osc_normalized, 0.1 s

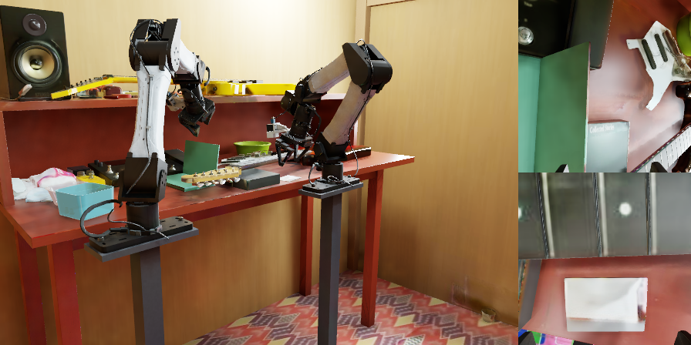R 189 -324 65, 32 6 -95, 19 -98 0, 94. L 362 -92 178, 47 -50 -72, 7 -80 60, 55. Camera -748 692 312, 71 -67 -21, -68 -73 0

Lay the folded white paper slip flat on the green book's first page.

[0.004, -0.003, -0.054, 0.001, -0.003, 0.001, -1.00, 0.000, 0.000, 0.000, 0.000, 0.000, 0.000, -0.16]
